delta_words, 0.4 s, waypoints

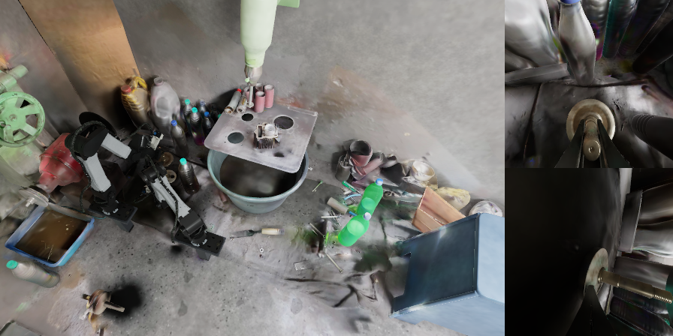R -508 1329 894, -18 51 84, 1 -86 51, 0. L -496 1149 974, 32 69 65, 88 3 -47, 17. Camera 1354, -1 80 60, 100 1 0

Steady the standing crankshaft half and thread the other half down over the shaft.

R right 13 down 20 near 10 tipnear 4 tipright 3 L left 4 down 18 near 8 tipnear 1 ccw 1 tipleft 1 close 17
